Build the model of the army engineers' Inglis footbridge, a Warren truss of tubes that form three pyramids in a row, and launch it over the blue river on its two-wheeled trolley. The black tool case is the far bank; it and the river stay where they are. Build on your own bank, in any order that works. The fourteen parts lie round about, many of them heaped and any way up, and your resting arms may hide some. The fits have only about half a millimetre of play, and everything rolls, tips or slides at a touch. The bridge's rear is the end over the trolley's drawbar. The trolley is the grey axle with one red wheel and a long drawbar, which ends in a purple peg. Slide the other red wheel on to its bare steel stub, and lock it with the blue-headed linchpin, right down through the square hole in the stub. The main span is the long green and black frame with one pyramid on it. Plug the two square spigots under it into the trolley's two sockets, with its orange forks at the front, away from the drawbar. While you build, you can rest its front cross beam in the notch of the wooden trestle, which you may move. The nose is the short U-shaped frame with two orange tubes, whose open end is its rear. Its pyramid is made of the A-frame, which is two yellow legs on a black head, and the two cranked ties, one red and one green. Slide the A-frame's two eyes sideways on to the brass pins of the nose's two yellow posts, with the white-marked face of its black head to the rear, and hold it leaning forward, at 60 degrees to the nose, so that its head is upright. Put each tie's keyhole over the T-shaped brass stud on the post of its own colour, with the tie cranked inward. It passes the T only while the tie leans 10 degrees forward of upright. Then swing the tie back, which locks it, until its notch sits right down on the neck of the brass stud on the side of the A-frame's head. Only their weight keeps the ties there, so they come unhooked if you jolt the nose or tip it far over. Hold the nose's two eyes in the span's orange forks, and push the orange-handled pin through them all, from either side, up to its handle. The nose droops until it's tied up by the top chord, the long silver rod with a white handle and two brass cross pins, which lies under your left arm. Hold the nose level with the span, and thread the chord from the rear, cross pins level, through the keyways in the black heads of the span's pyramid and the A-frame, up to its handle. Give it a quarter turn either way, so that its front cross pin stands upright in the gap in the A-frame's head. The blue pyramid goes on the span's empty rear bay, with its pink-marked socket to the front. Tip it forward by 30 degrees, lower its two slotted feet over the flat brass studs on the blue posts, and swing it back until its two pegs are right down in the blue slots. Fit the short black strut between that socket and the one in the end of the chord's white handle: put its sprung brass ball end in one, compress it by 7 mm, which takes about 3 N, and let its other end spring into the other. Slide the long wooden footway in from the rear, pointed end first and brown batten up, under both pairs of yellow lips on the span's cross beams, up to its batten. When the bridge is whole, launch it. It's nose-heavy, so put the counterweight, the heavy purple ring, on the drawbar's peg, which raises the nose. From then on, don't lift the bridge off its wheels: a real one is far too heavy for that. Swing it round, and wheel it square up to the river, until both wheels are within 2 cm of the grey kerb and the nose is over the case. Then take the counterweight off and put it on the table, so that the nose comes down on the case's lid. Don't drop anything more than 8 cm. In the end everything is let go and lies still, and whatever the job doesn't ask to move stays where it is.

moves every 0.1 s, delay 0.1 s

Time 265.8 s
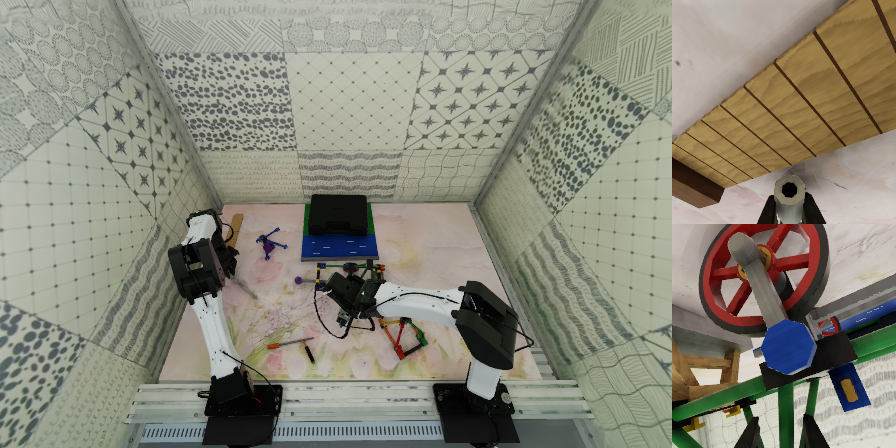C550 R515695352510569572412472539025 L400718369511596473562515577015

L500502499
L500502500
L500502500
hold
L500502499
L500502499
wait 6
L499492501
L499483501501500501490
L501478490503492501490
